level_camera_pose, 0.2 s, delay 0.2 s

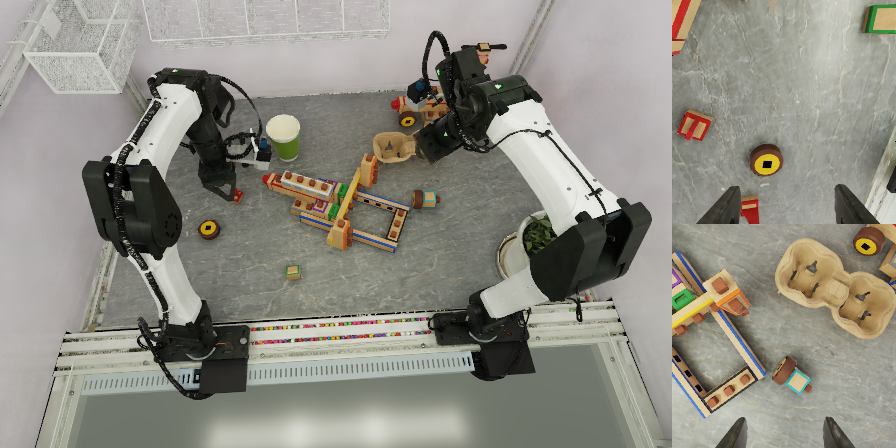R 180 607 502, -18 90 40, 83 -7 55, 45. L -249 676 452, 10 97 -21, 19 -22 -96, 54. Camera 844, -2 88 47, 100 2 0
R545652376482590540583493555045 L438669363510597479519478404054

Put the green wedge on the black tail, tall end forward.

R561645378494591540591489540045 L439669355493597478543482411055
